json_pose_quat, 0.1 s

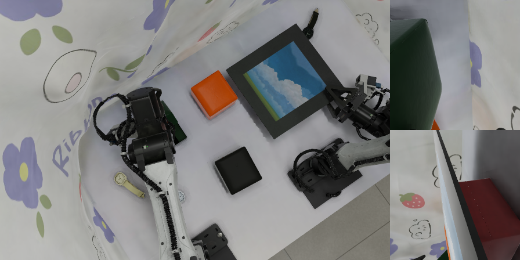R 172 -349 80, 94 27 -20, -21 1 -98, 45. L 394 103 162, 48 -12 -87, 86 -12 49, 53. Camera 210 83 977, 9 -6 -99, -56 -83 0
{"right": {"position": [0.172, -0.349, 0.080], "rotation": [0.516, -0.602, 0.489, -0.364], "gripper": 0.045}, "left": {"position": [0.394, 0.103, 0.162], "rotation": [0.210, 0.732, 0.631, 0.148], "gripper": 0.053}}

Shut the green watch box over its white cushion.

{"right": {"rotation": [0.515, -0.602, 0.489, -0.364], "gripper": 0.044}, "left": {"position": [0.357, 0.102, 0.116], "rotation": [0.137, 0.761, 0.627, 0.091], "gripper": 0.054}}
